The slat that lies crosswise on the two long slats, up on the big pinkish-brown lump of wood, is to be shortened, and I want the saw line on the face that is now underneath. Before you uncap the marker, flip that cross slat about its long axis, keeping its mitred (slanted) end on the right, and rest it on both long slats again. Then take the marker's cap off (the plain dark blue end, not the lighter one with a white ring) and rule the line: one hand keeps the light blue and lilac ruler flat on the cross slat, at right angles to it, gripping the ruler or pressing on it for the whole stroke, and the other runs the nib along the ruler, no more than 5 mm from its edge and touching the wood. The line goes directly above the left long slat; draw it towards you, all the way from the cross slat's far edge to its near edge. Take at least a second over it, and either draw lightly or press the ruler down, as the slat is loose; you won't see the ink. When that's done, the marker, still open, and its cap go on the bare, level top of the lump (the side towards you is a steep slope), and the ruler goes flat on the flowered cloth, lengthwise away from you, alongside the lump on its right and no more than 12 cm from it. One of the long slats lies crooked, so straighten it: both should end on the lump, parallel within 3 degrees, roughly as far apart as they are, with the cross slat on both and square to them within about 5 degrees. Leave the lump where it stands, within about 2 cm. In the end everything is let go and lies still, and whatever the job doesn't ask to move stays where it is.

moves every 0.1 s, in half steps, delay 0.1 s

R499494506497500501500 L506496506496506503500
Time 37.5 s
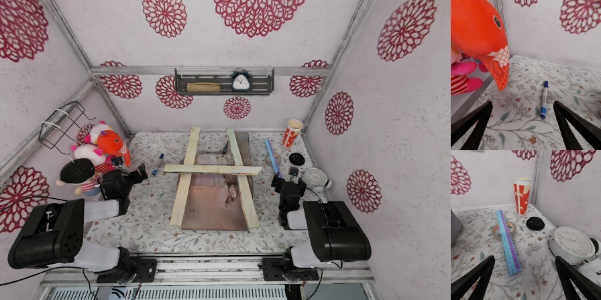C550 R577673355536526590593496464095 L390668366481532593597494522094

R496488512496498500500 L511490513493512505500
R490468527493496501500 L527474526486526513500
R485442540493492501500 L541450538482540520500
R480424541489490503500 L556430535480552524500
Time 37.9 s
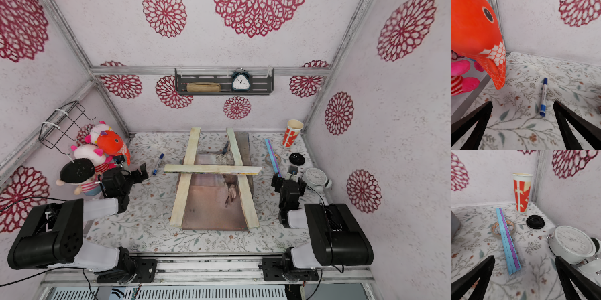C550 R577672356536529589593495464095 L392668368485537592599498517094

R477428531483488502500 L565428524475560525500
R473430508474488502500 L574432497471566525500
R473432492469488503500 L582434478467570523500
R472426467467486503500 L590426451469574520500
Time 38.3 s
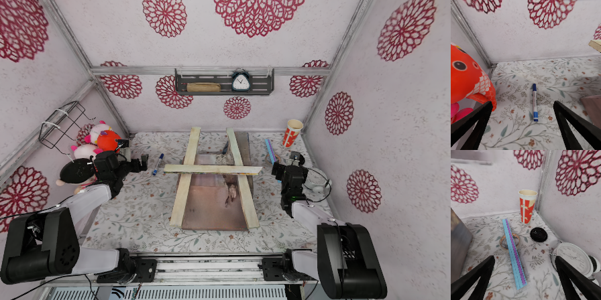C550 R575657362532531589595495468095 L399654374504543590599510491094

R473422449467486503500 L592418434472574519500
R466434432466486504500 L603426428474574515495
R460444422463484505500 L610436432474574515495
R432472420458480511487 L633460447468578517483
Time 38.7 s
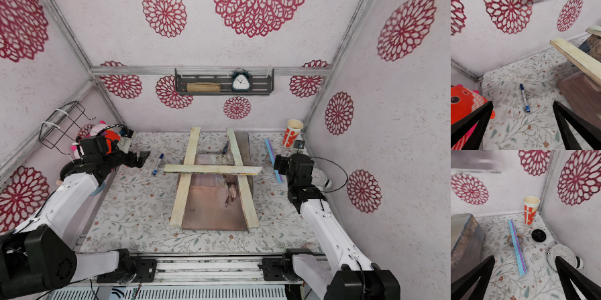C550 R571640357526540588596494474095 L410639369527553580589517459091

R409492421456476515487 L651478461464580521485
R380516419449474518491 L664502466458582523492
R370528416446474521500 L663518459456582526500
R372528404445478518500 L655522441460580528500
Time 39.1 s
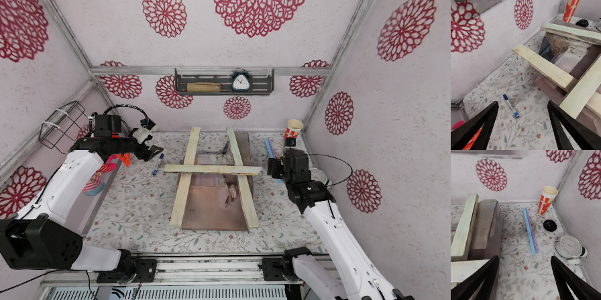C550 R555636347510557582599496491081 L433631368548566558564519425076

R383528396442480514500 L649520426462580527500
R400522378443484505500 L638522409465580527500
R416512366443488501500 L628522398465578527500
R439506365448490495500 L596524402469566524500
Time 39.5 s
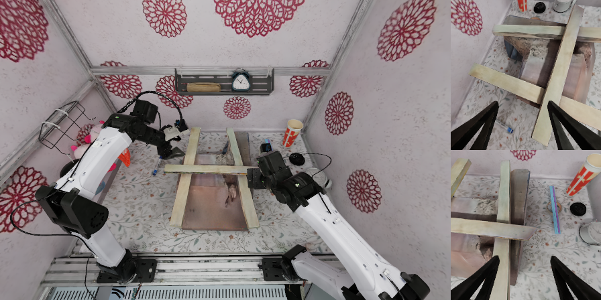C550 R535638335494574567600502506081 L456631364555578530531515406076

R462502368454494489500 L569522410473552520500
R487502393462500486500 L529518429478534515500
R502500417471502487500 L509512450484520509500
R516500449481506490500 L497508469487510507500
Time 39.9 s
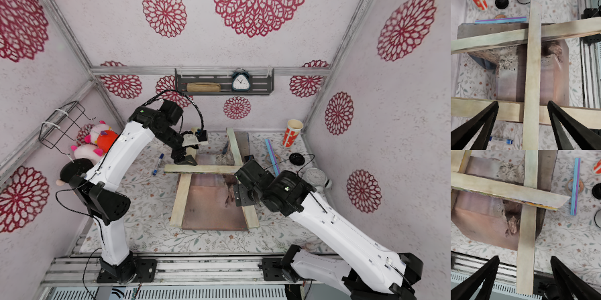C550 R522638317490587548598502518081 L472634353552585506499507400076

R518500471490508493500 L496506478489506503500
R516496483496506495500 L497504485492504502500
R510494490 L497504489493504501500
R510492494 L499504490495502502500
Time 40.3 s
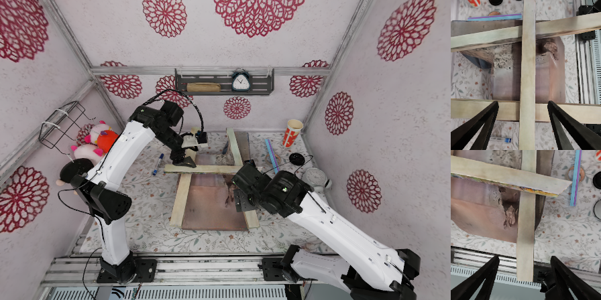C550 R523638311494591542599500515081 L472634351551586502496504400076

R507492495 L500504491495502502500
R506492497 L500502491
R505494498 L499502493
R504496500 L500500496
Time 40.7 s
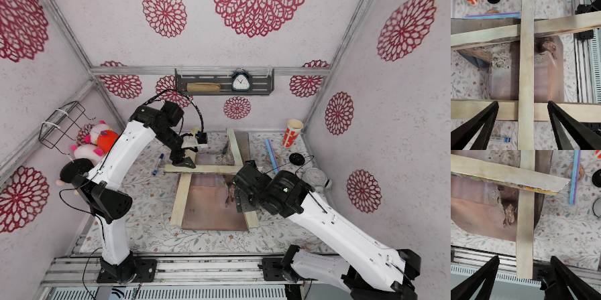C550 R523638311495591541599499514081 L471634351550587500496503400076

R504496502
R501496503
hold
hold
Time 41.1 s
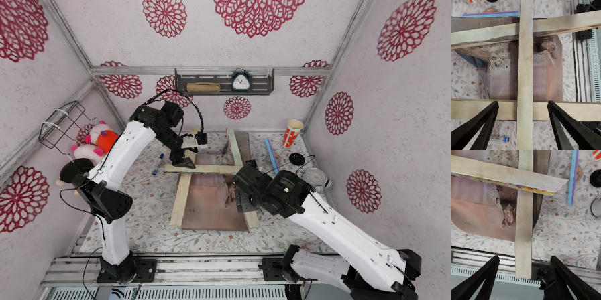C550 R524637311496591541599498514081 L471635350549587499496502400076

hold
R497510505 L506508501
R497520510 L512518499
R493546521500502500500 L525542500497500501500
R488570530498504499500 L536560497495500502500
R488584539 L544562499
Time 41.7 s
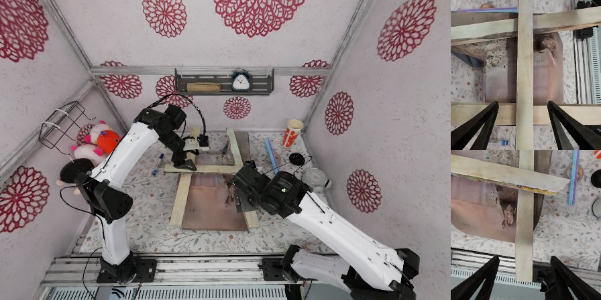C550 R523641311496591541599498513081 L473640350548587496495499400076

R484584546501504503500 L546564502
R483572541 L539550508505496498500
R484556534 L531530510508494498500
R485534524503498506500 L520508513511494497500
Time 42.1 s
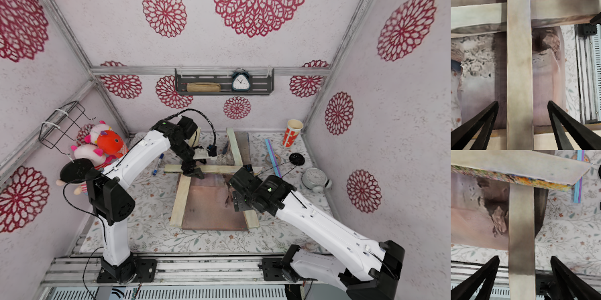C550 R523652316499591541599496510081 L479651348547588492493495400076

R489522517 L508502511507494499500
R491518509 L502496508507494499500
R495516504 L500494504504496500500
R499518502496498500476 L498496504504496502477
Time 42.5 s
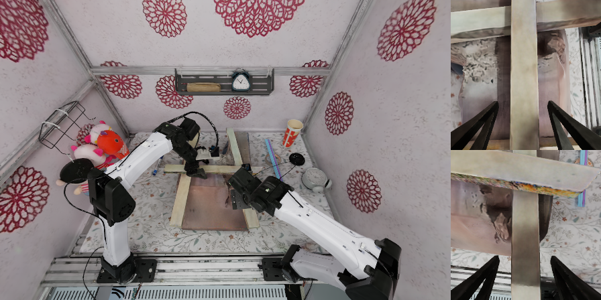C550 R521654319497590543599499510081 L481653349549587494493497400076

R500520500494498499476 L497494501504496502477
R501516498494498499487 L497494501504496502487
R496512498 L497494501
R496504498 L496494498
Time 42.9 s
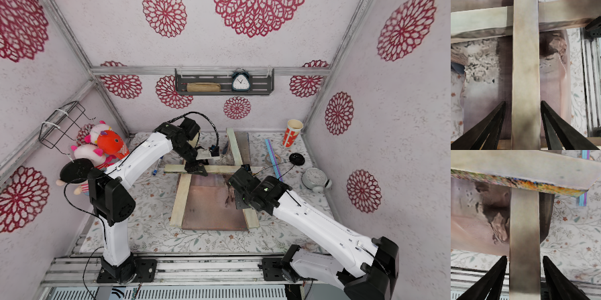C550 R522655319497591542599498510057 L481653350549587495494497400053

L497494496
R500502500500500500476 L499492497503500499477
R501500498500500500476 L500490500503500499476
R501500498500500500487 L500494500501500498487
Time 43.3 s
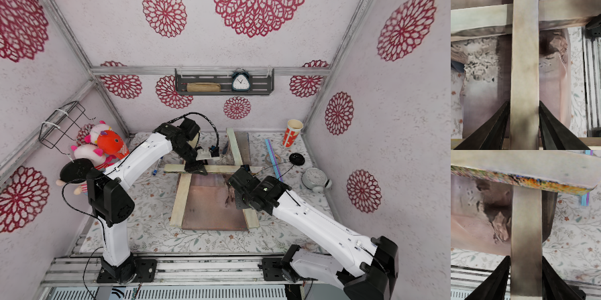C550 R521656319497591541599499511046 L481653349548588496495498400040

R500500500500500500490 L500496500501500498492
R501500498500500500490 L500496500501500498492
R501500498500500500490 L500496500501500498492
R500500500
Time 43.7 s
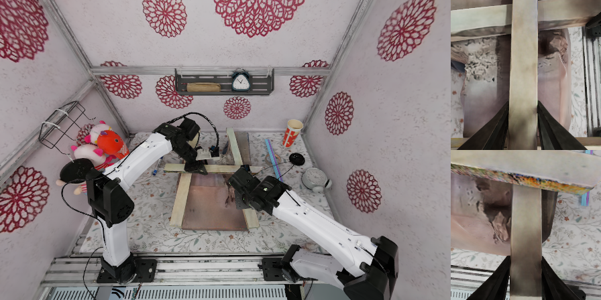C550 R521656319497591541599499511044 L481653349548588496495498400038

R498500499500502500490
R492500498500508500490
R485500499500512500490
R480500498501520498490
R473500499500524500490
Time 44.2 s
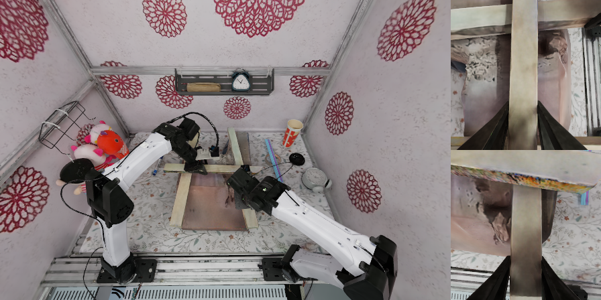C550 R520656319498591542600499508044 L481652349548588497495499400038

R473500499500522500490
R473500499499522502490
R478500499499516502490
R481500501499512502490
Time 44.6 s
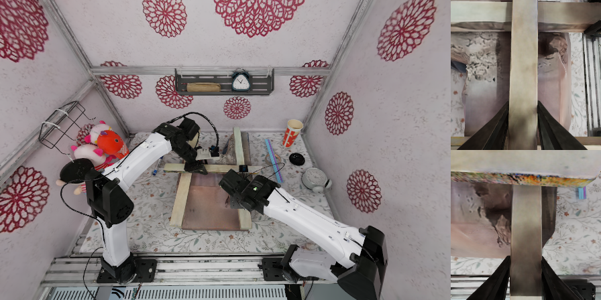C550 R518656319503591542600498497044 L481652349548588497495499400038

R486500501500506500490
R487498502
R488498501
R488498501
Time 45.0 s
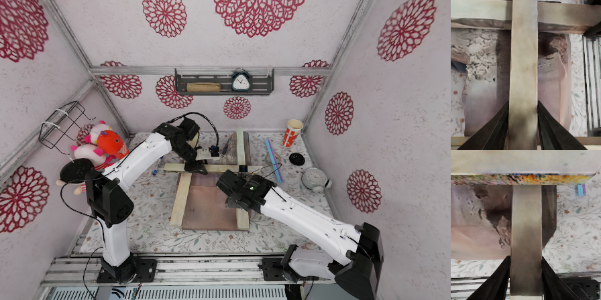C550 R517656319504591542600498494044 L481652349548588497495499400038

R490500501
R493500501499500502519
R493500501501498503519
R495498502501498503515
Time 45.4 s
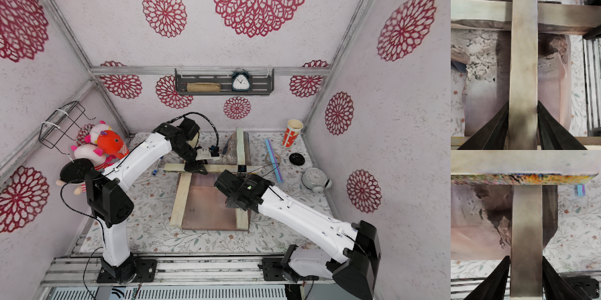C550 R516656319505591542600497493048 L481652349548588497495499400038

R500494500
R503494499
R505494498
R504482493500500500512 L501498498
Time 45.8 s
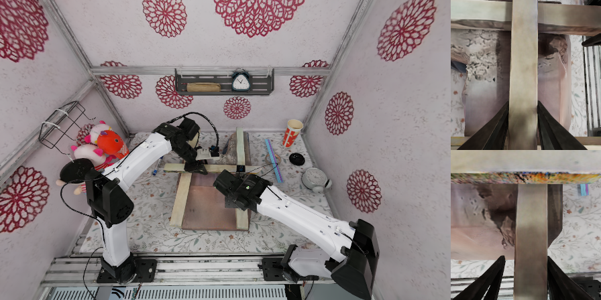C550 R515657319504591541600498494063 L481652349548588497495499400038

R505468487500500500512
R511446479497498501507 L500478500
R519430474495496504500 L498460499
R545432476486488509500 L488430498512508495490
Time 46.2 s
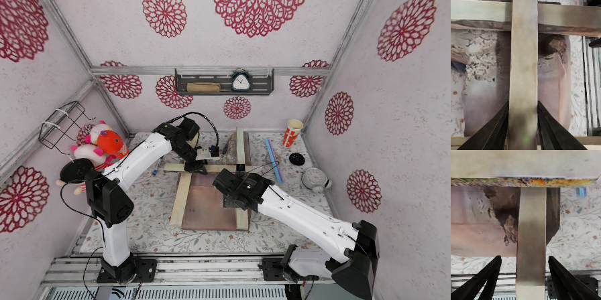C550 R515654318504591541600498495074 L481652349548588497495499400038

R568440480478478511500 L475414496521514491490
R585452485477468517500 L449420484537524486490
R583456481480456524500 L429414480554530479490
R568454475493444530500 L420424468571536477490
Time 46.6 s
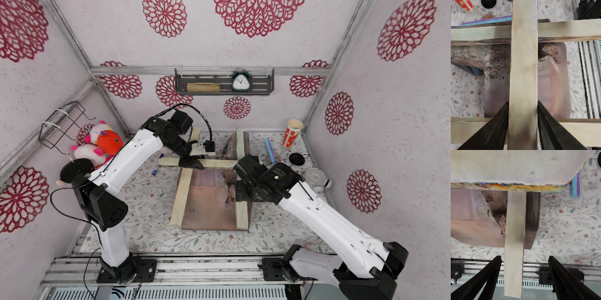C550 R525643318493593535600508499074 L477640348553585503490510401038

R552448471504438534500 L427432472582542478490
R535440469522434535500 L443452479587544481490
R526432469536432535500 L455464487591542483490
R517422468553434529500 L480468507591536483490
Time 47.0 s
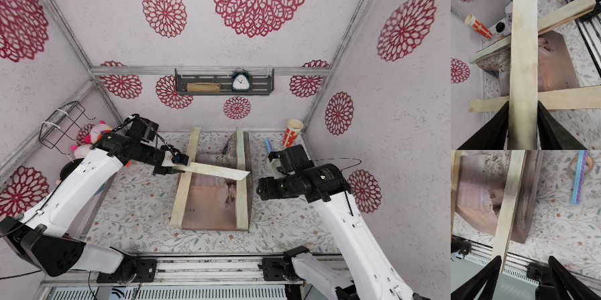C550 R539635316472589536596523518074 L462631339564574522478545413038

R512416470565436524500 L503460524590530481490
R500410470576440516500 L531442548588524472490
R494408474581446510500 L545432560584518466490
R472408485569450515500 L549420556582516462490
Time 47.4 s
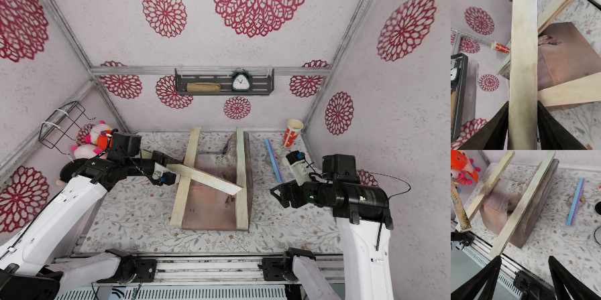C550 R546623313456572553588521543074 L461629337574555537474576440038

R455408494554452522500 L550408543581516460490
R428414511519452540500 L543396521582516458490
R412424525488454555500 L538388500581516455490
R396436532460456560500 L530388478581518455490
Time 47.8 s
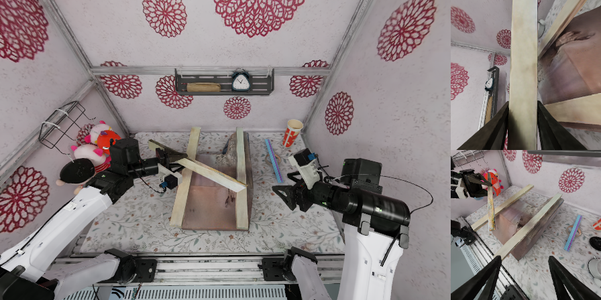C550 R541611313439554558575515565074 L466623341585528545485594470038

R388444530442460562500 L523388462580518457490
R379448521430466558500 L514392441577518458490
R377452513422468551500 L507396429577518458490
R368456499418468542500 L499410431567516464490
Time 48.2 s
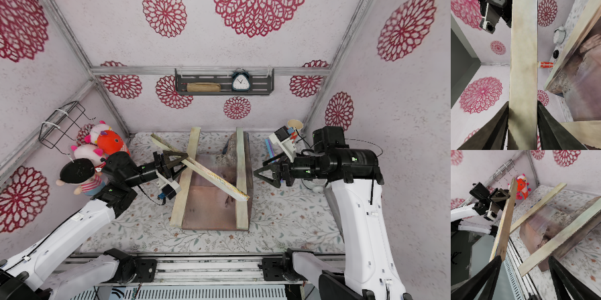C550 R524605320416547526550550570074 L470613335592497539501600504038

R368460497415468536500 L496422441557512470490
R370470489413468526500 L494438465540504476490
R375476483417470519500 L494454481526500482490
R405480483432478513500 L495470497512496486490
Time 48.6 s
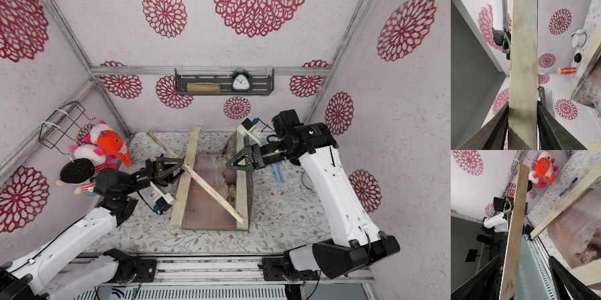C550 R502602320409540492530580553074 L470605325594478527514595528038

R431482481445484509500 L496482507503494490490
R465480488466492509500 L497488514499492493490
R485480494479496509500 L498490517498492492490
R493484496486498509500 L498492517498492492490
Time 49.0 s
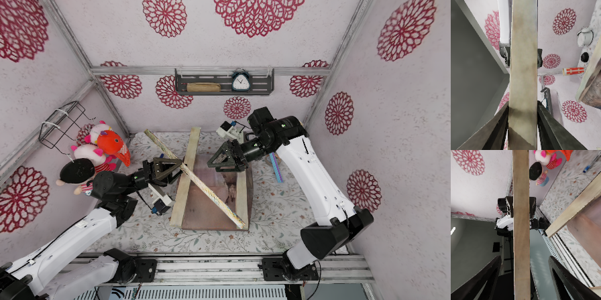C550 R492602318409535476525590536074 L470603323594475524516593533038

R495486497489498508500 L498492517497492494490
R496488498492498507500 L498496520497492494490
R496488498492498507500 L498498521496492495490
R496490500494498506500 L498500517496494495490
